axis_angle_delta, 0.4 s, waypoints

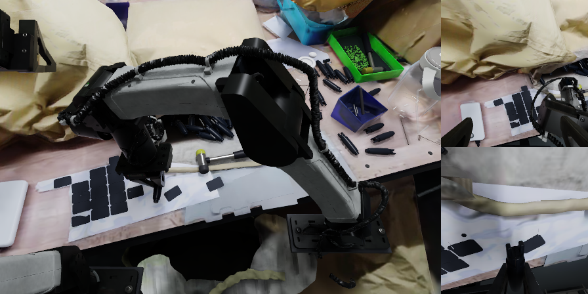R 175 103 48, -18 -9 -98, -20 -97 13, 17. L 280 253 307, 48 -9 -87, -18 -98 0, 94. Camera -83 16 553, 53 -12 -84, -20 -98 1

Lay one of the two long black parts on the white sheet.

right position: -0.4 -0.3 -1.6; rotation: 0.04 0.68 -0.74 1.1; gripper: 0.0
left position: 0.0 0.0 0.0
